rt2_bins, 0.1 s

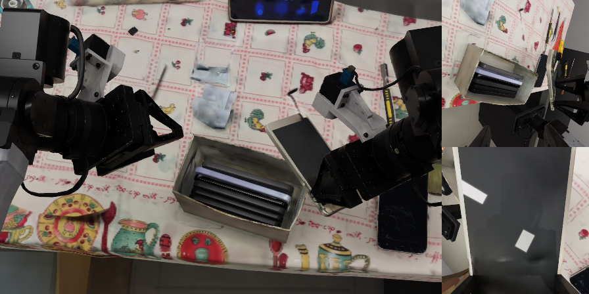R 218 -107 144, -10 51 -86, 46 -74 -49, 66. L 250 108 217, 17 -62 -77, 17 -75 64, 49. Camera 2 -2 861, 35 5 -94, 2 -100 -5

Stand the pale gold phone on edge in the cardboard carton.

0 129 136 129 135 133 123 186 127 125 129 128 129 130 125
